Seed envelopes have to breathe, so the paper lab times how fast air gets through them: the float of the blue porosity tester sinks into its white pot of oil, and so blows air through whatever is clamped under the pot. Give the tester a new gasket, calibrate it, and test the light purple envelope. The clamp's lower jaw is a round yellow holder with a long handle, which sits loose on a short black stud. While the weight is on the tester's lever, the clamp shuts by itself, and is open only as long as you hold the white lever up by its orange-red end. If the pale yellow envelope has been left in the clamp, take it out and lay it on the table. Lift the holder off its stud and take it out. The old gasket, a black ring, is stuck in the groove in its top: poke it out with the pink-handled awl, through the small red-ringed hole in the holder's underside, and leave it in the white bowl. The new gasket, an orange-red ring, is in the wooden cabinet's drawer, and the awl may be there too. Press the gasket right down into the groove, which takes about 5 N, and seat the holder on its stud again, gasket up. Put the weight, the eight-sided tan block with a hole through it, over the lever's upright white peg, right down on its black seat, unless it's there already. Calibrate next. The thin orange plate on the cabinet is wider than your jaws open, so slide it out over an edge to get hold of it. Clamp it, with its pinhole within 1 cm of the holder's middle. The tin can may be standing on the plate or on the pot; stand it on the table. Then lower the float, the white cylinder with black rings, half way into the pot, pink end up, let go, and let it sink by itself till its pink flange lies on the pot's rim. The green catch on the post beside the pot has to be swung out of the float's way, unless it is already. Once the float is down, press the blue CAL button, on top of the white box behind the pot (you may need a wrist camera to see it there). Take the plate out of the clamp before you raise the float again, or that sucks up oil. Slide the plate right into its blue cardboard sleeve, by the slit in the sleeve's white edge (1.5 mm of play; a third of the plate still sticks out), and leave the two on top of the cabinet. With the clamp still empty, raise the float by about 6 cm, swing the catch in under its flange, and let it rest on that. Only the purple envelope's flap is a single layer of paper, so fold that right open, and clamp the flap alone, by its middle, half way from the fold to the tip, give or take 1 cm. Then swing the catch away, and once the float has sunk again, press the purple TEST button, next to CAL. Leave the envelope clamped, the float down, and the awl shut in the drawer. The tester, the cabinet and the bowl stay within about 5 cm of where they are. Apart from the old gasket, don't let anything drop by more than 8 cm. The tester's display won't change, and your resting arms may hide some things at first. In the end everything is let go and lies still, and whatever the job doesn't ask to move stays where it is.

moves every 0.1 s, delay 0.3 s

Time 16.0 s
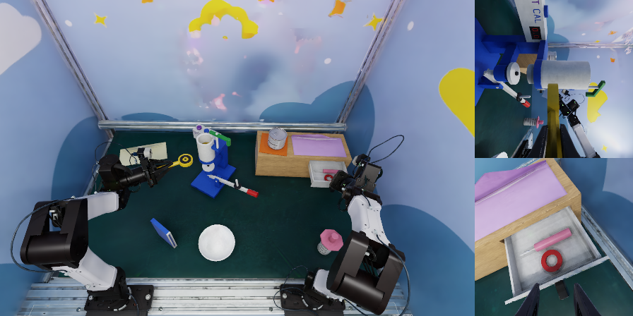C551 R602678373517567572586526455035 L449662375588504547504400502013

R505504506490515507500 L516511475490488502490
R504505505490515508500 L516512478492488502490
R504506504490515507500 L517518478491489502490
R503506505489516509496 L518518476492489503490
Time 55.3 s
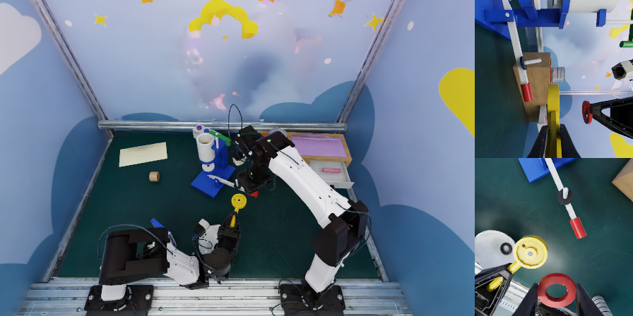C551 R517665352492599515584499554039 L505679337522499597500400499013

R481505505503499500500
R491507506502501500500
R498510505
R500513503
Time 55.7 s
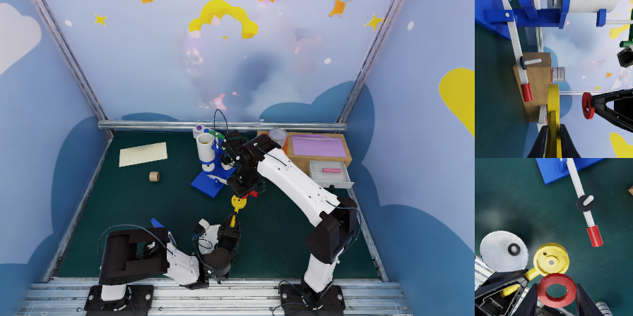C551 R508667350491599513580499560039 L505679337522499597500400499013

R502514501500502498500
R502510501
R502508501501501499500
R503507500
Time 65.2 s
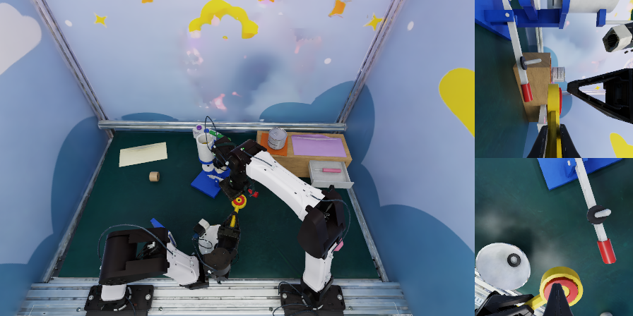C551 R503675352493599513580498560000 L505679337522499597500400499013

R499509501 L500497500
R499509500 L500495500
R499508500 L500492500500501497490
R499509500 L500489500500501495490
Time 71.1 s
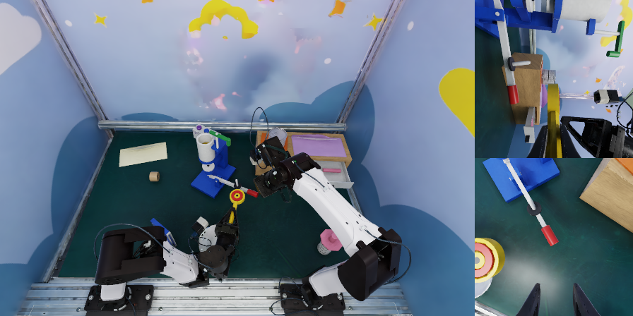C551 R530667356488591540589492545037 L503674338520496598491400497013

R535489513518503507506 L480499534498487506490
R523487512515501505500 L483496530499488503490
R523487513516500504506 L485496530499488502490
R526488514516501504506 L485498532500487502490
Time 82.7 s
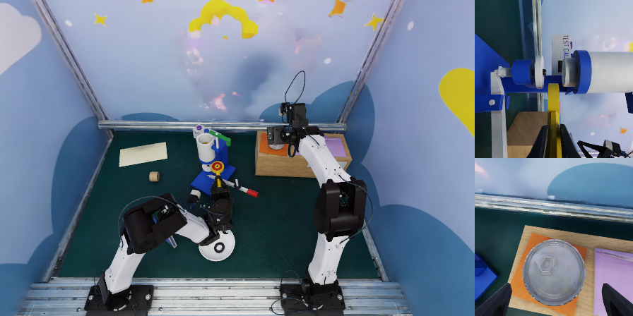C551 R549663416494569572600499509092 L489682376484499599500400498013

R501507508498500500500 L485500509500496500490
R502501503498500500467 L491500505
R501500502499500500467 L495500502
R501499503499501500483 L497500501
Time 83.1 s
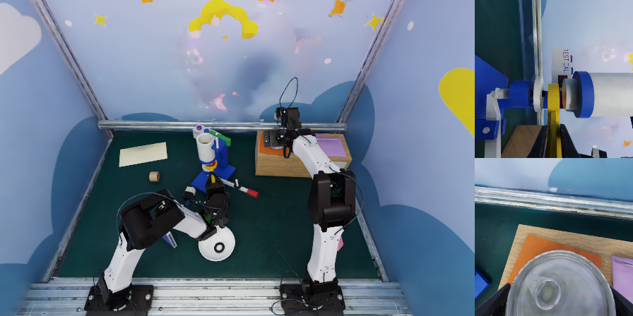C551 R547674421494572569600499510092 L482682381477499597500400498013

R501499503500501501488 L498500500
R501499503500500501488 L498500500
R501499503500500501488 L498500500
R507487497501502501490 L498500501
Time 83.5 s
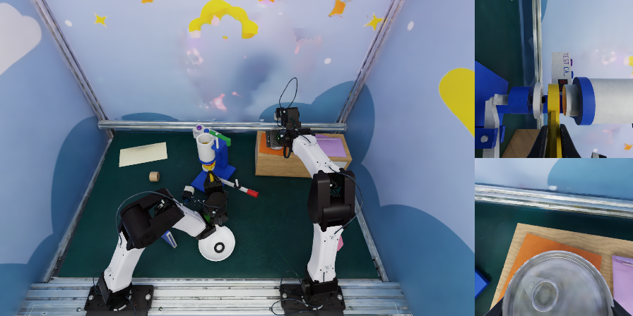C551 R547675421494573569600499510073 L481682382476499597500400498013

R513475491502504501490 L498500500
R518463485504506501490
R518462484504505501490
R521466476506506501490
R523477468506507501490
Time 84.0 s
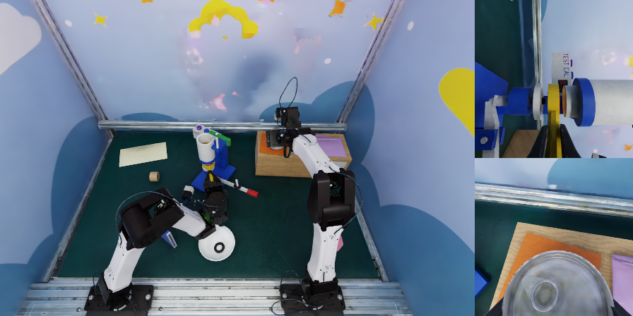C551 R548674420495574567600499509072 L481682382476499597500400498013

R526489460505508501490
R521489474506507501490
R521484477509507502490
R522481477510507502490
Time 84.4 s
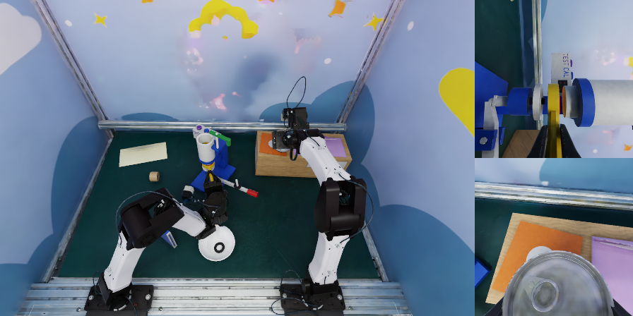C551 R553670412497574567600498506072 L480682382476498597499400498013

R526482468510508501490
R520479478510507501490
R521482480512507501490
R524488479513507501490
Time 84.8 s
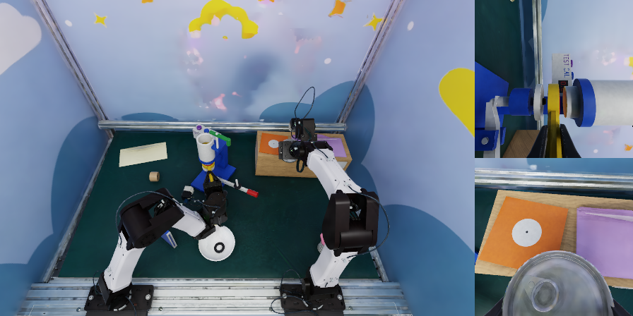C551 R558672403500575566600498502072 L480683382476499597500400499013

R526493477512507501490
R523501482511505501490
R518508490511501500490
R514516492510499500490
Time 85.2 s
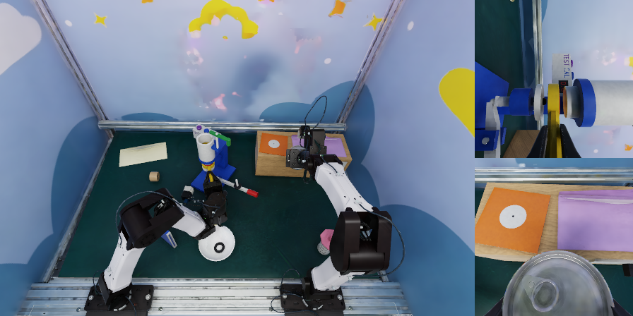C551 R566672392505572569600498495072 L480683382476499597500400499013

R514522494508499500490
R512520498508500500490
R512519501509501500490
R510511504509501499490
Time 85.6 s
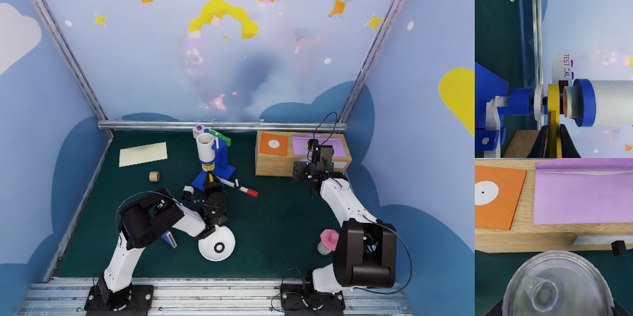C551 R573681385508571570600498490072 L480683382476499597500400499013

R509518501506501500490
R509524499504501500490
R509527497502501500490
R507526497
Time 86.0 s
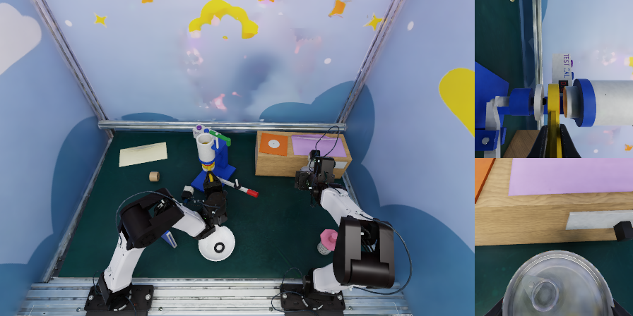C551 R576691382509571570599498488072 L480683382476499597500400499013

R504522500504500500490
R502517503506500500490
R502515504506499500490
R501512503505499500490
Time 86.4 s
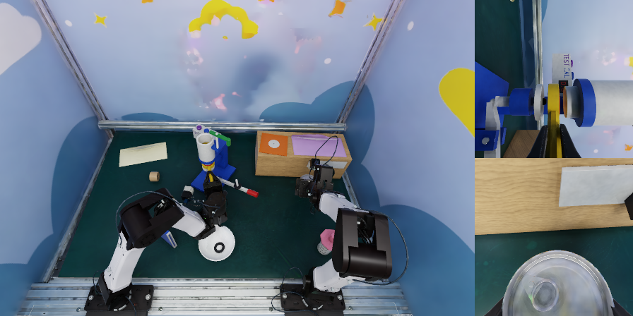C551 R578701380511573567599498486072 L480683382476499597500400499013

R501510502504499500490
R500508500503499501490
R500507499
R500506498
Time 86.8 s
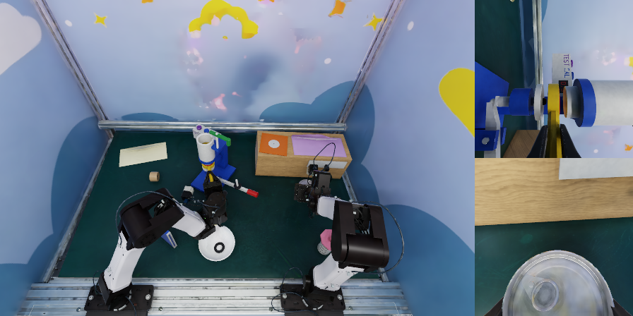C551 R579709379511574566599498486072 L480683382476499597500400499013

R501504499502501501490
R501501500501502501490
R502499501500503501490
R503497503500504500490
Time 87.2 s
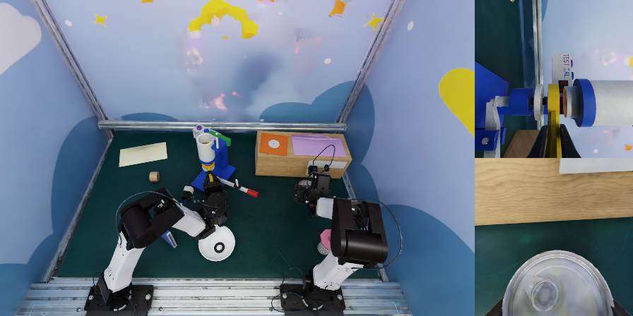C551 R579710379511573568599498486072 L480683382476499597500400499013

R503497503500504501490
R503497502501504501490
R502498501501503501490
R501498501
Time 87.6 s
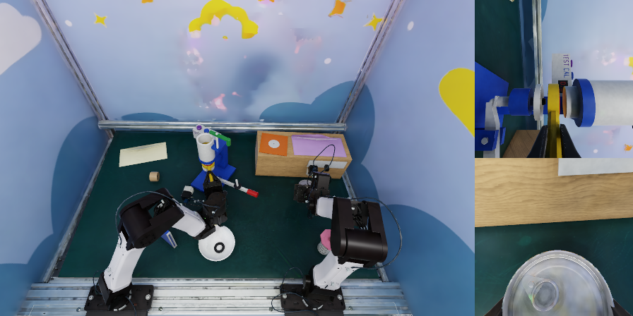C551 R579710380511573568599499485072 L480683382476499597500400498013

R501497501
R502498501
R501498501
R501498501
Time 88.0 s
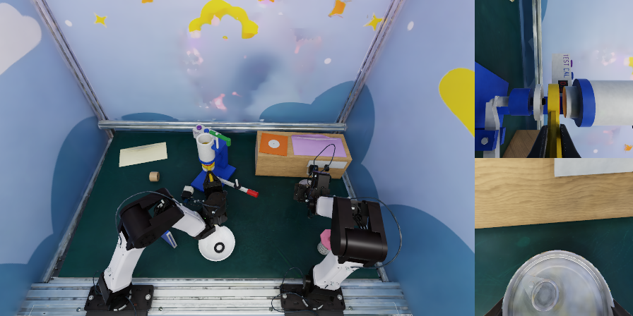C551 R579710380511573567599499484072 L480683382476499597500400498013

R500497501
R499498501
R499498501
R499498501
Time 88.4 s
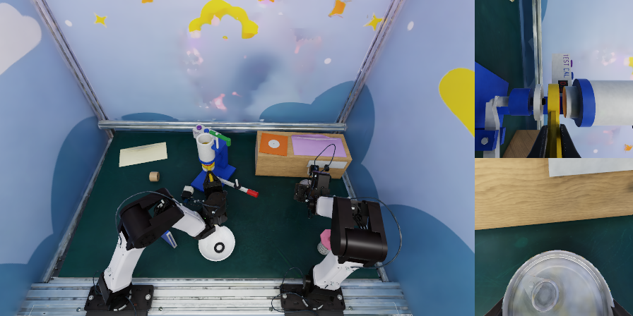C551 R580710380512573567598499482072 L480683382476499597500400498013

R500498501
R500498501
R499505496500500500490 L500502500
R498512492498500500490 L500504500
R499508496499500500490 L500505500
R500502501501500500490 L499507500
R500502501500500500523 L499509500
R500503501500500500523 L499511500
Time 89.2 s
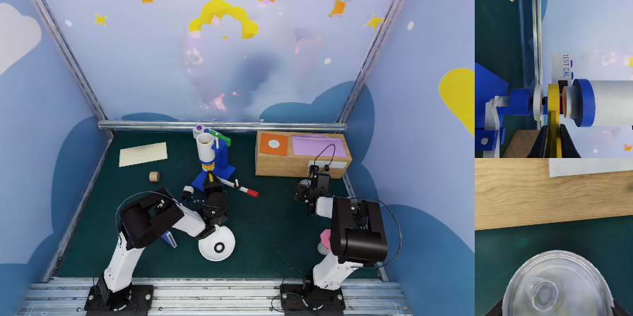C551 R580710380513573568598499482072 L480682382476498597499400498013

R499493490496500500516 L500511500
R497483478491500501500 L500512500
R497480475489500501500 L500512500
R497472476491500501500 L500513500
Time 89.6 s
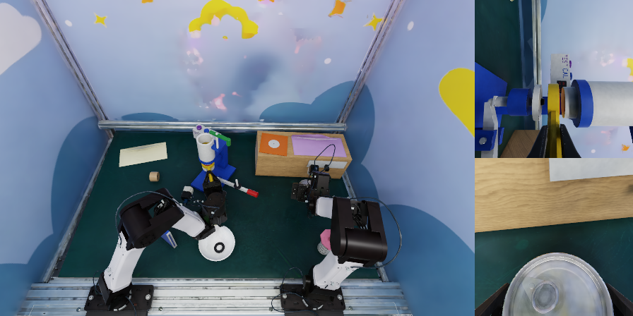C551 R580710380513572568598499482093 L480682382476498597498400497013

R497474475491500501500 L500513501498500502490
R497487475490500501500 L500513500498500502490
R496482481491501501500 L500512501498500502490
R496477486491502501500 L500510501
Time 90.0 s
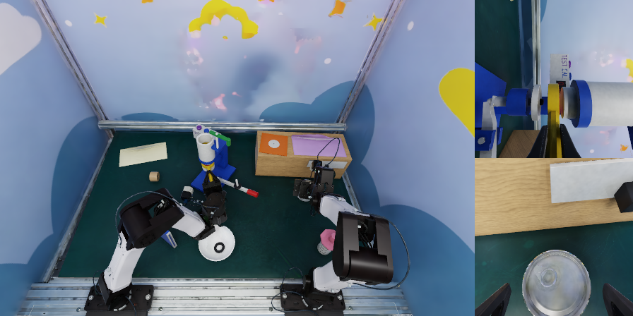C551 R579699377513573567598499482094 L480682382476498597498400497013

R496481488492502501500 L500506500
R495478497491502501500 L500502500
R493481504489501501500 L500502500
R494489504489501501500 L500502500
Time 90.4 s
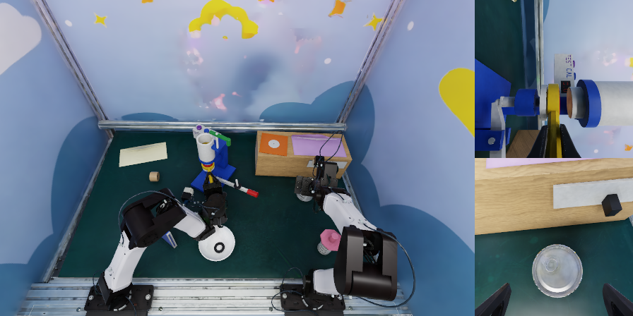C551 R578690375513575565598499482094 L480684382476498597499400498013

R494491507490501500493 L500502500
R494494507489501500493 L500502500
R492486515491501500500 L500502500
R494488512493501500500 L500502500
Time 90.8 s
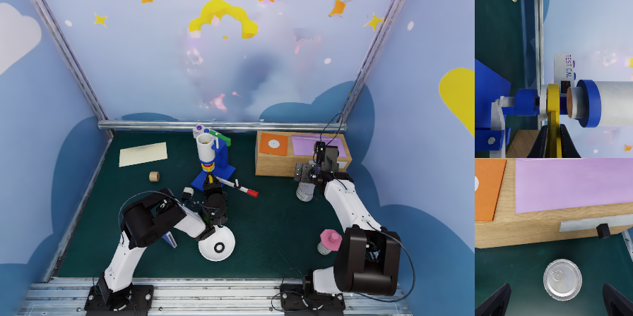C551 R576678380512575565598499482092 L480684382476498597499400498013

R492493514492501500472 L500502500
R490499517491501500472 L500502500
R487499526491500500485 L500502500
R490503517492500500500 L500502500
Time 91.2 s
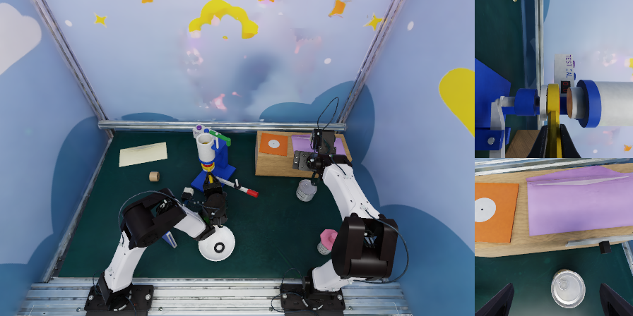C551 R574671387512576564598499482087 L480684382476498597498400498013

R491505518492500500461 L500502500
R490507521492500499461
R486506530493500499480 L500502500
R489510522493500499500 L500502500
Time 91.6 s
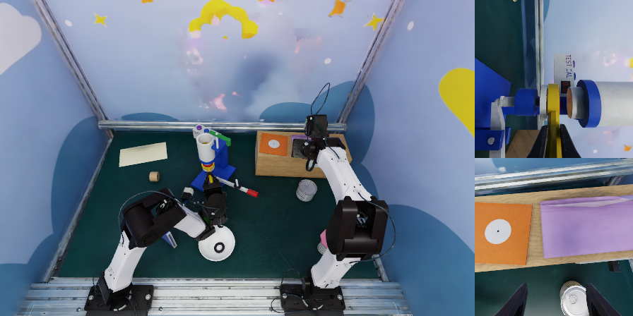C551 R569666398511578562599499484051 L480684382476498597498400498013

R492513521495500500478
R495513523497500500478
R495512528499500500493
R494513527500499500500
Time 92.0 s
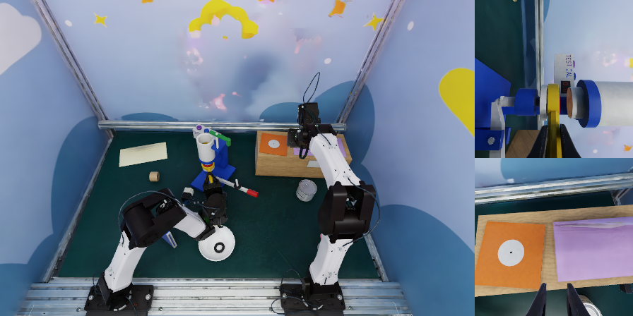C551 R564665409510578562599499485014 L480684382476498597498400498013

R496512518
R499515513
R502517510
R503519509
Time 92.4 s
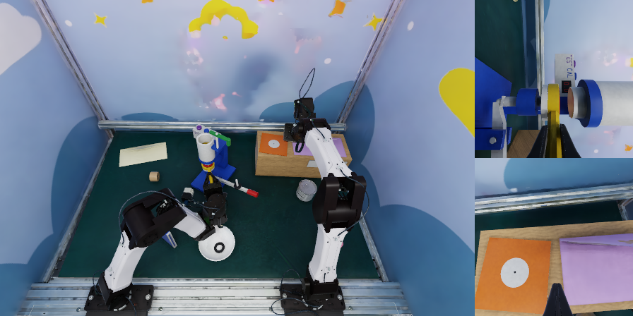C551 R563666417510577563599499486000 L480685382476499597499400498013

R503521509
R504520508497499499500
R504520507497499499500
R504519506497499499500
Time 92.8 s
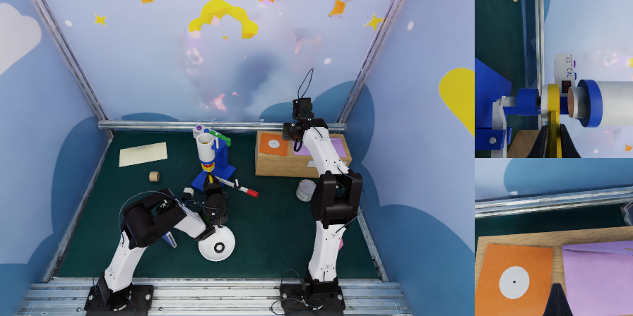C551 R562668420510576564599500486000 L480685382476499597499400498013

R503516505
R502515503497499500500
R502515501497499500500
R502514501497499500500
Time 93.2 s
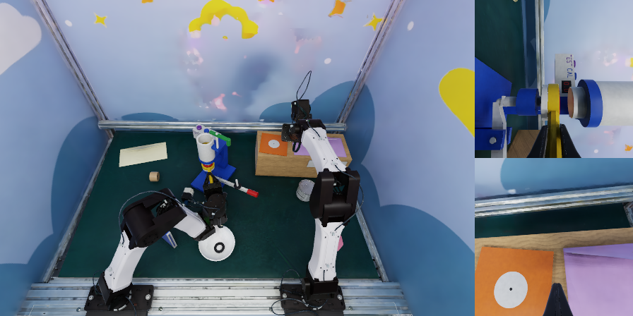C551 R562671422510577564599499486000 L480685382476499597499400498013

R502514500497499500500
R502515500496499499500
R502515499496499499500
R502515499496499499500
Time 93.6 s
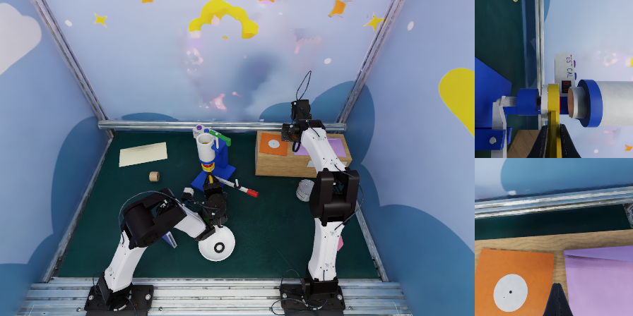C551 R562671423510576564599500486000 L480685382476499597499400498013

R502513499496499500500
R502510498497499500500
R502506498
R502503498
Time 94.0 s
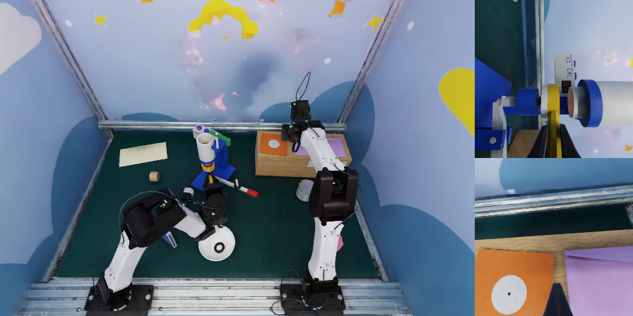C551 R562673423510577563599499486000 L480685382476499597499400498013

R501503497
R500502497
R500502498
R500501498
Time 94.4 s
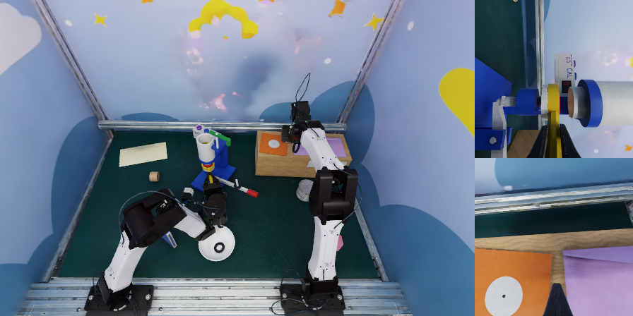C551 R563674423510577563599498486000 L480685382476499597499400498013

hold
hold
hold
R500508499 L500500500500500501528
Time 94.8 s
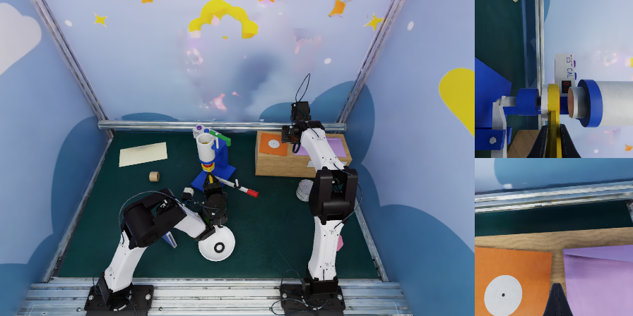C551 R563675423510578562599499486000 L480685382476499597499400498013

R501515500 L500500500500500501528
R501518501 L493506494495500504522
R501512505503500500500 L487507487491500506500
R501510506504500500500 L485502485491500504500
R501514503502500500500 L487494486493500501500
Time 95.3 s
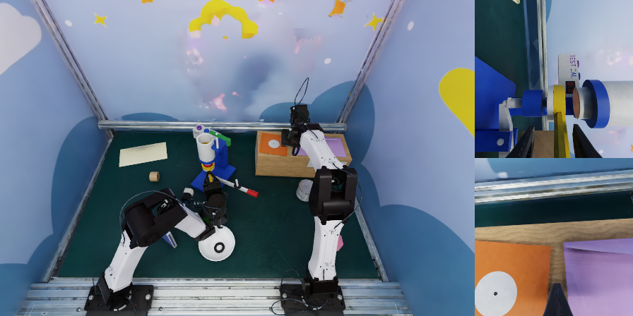C551 R563680421510580559599498486000 L480687382476500597503400501039

R491513500500498500500 L489494487495500499500
R500500500500500500500 L500500500500500500500
R500500500 L500500500500500500500
L503496502
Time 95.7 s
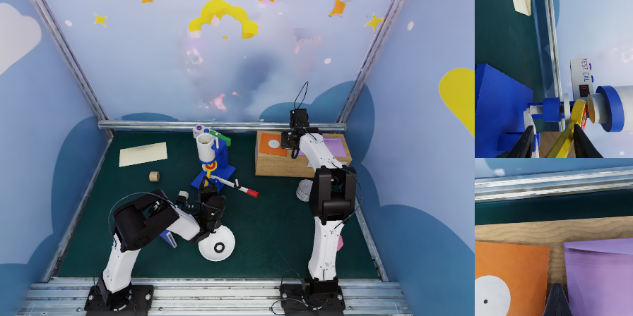C551 R563682422510579560599498486000 L475691379476508597511401511040

L502491501502500497500
L503488501504500496500
L503487501504500495500
L503486501504500495500
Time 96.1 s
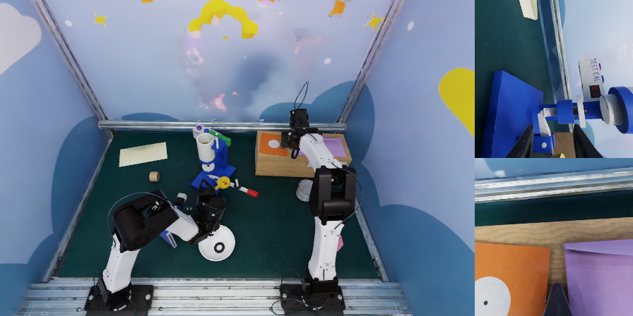C551 R563682422510579561599498486000 L473695377475512596517403517040

L503486501504500495500
L503487501504500495460
L503487501504500495460
L503488501503500496483
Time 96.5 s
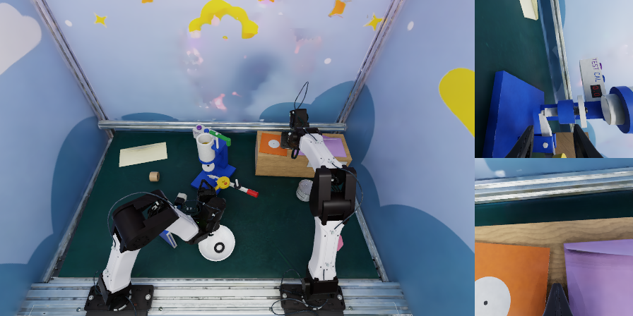C551 R563682422510579561599498486000 L473695377475513596517403517040

L502490501503500497489
L502491501502500497489
L502493501502500498490
L501488501
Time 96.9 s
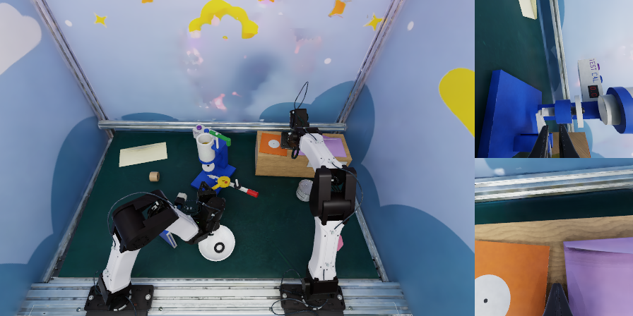C551 R563682421510579560599498486000 L474694378475512596515402516012

L501483501
L501478501
L501478500
L501481500
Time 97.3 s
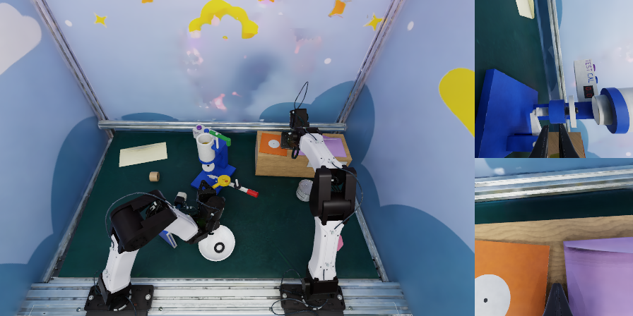C551 R563682421510579560599498486000 L474692378475510596513402514011

L500485500498500503490
L500486501497499503490
L500485501497499503490
L500490501498500503490
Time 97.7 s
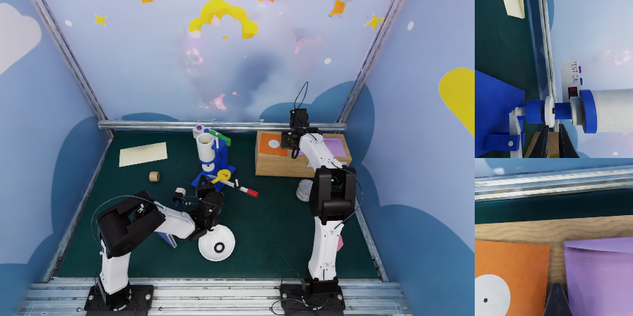C551 R563682421510579560599498486000 L474683378476509597510401512011

L499497500
L499504500498500503490
L500506500497500503490
L500506500497500503490
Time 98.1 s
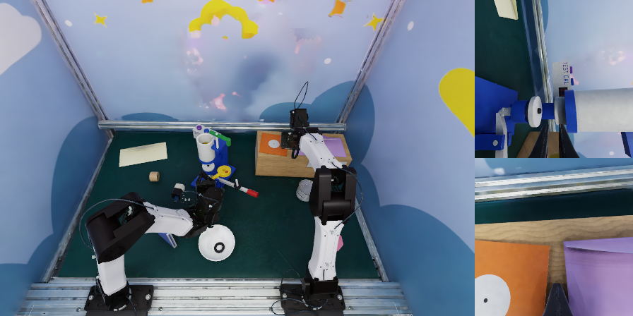C551 R563682421510579560599498486000 L474677378476509597510401512011

L500506500498500502490
L501503500
L501502500
L501502501
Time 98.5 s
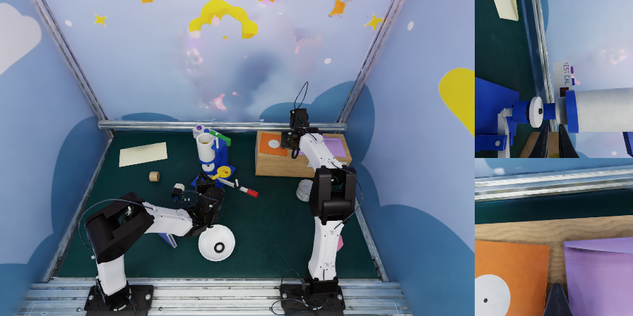C551 R563682421510579560599498486000 L474678378475510596512402513011

hold
hold
hold
hold
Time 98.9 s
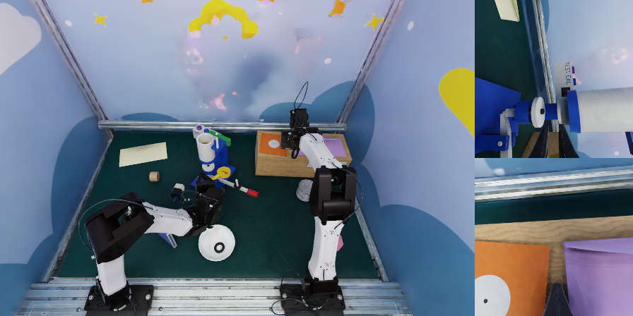C551 R563682422510579560599498486000 L474678378475510596513402514011

L500502500
L500502500
L500502500
L500502500
R496501500500499500500 L510497491501508501490
R493502499 L519491483502516501490
R488502499500497500500 L525487476503522502490
R482502499500496500500 L530478471504526501490
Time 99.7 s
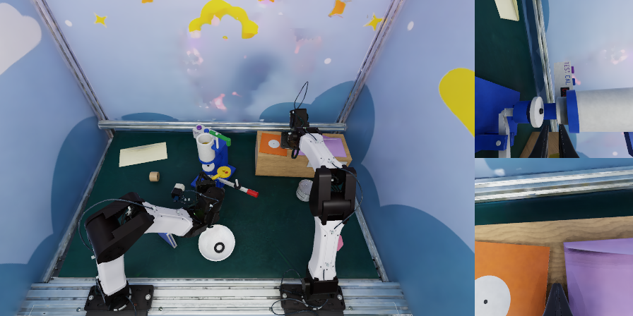C551 R563682422510579560599498486000 L474678378476510596512402513011

R477502498500495500500 L531472474507527502490
R474502497499495500500 L530473476508527504490
R473502496499494500500 L527480480508525509490
R473502495499494501500 L525484482509523513490
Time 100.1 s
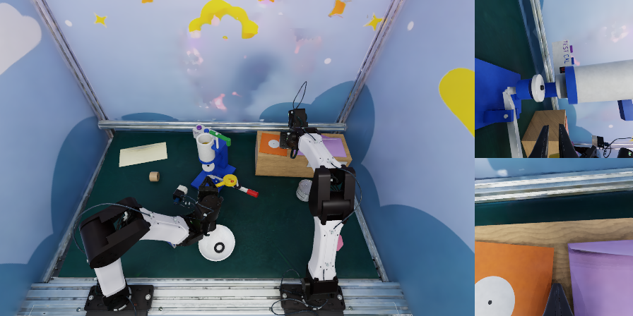C551 R561682422509579561599498487000 L481677371495510599517402510011

R472502495499494501500 L524484484511522516490
R472502494499493501500 L523484485512521517490
R478502494499495501500 L522484485512521518490
R484502495498496501500 L521485485512521519490
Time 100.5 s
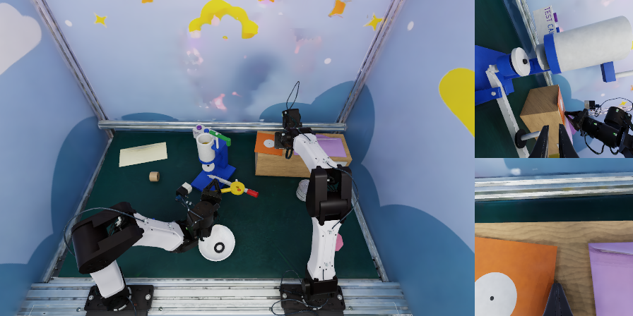C551 R557682422508578562599497490000 L487675367514506599525403503011

R493488492498497502500 L519486485512519517490
R498473489498498503500 L516486487511517515490
R501460486499498503500 L514486487511516513490
R502462489500498503500 L509487490509511509490
